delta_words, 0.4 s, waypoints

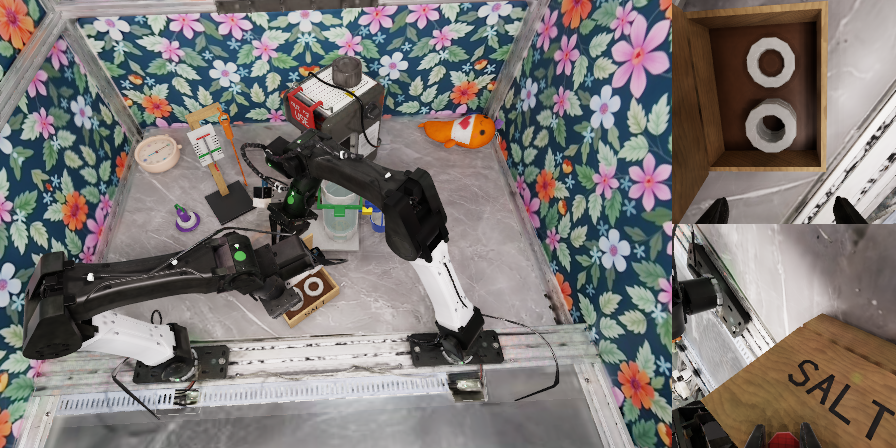R -132 718 394, -42 74 -52, 54 66 52, 16. L -119 750 291, 14 97 20, 55 9 -83, 57. Camera 875, -1 85 53, 100 1 0

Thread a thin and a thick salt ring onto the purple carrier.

R right 0 tipaway 0 close 14 L right 4 down 52 away 16 tipleft 1 open 1
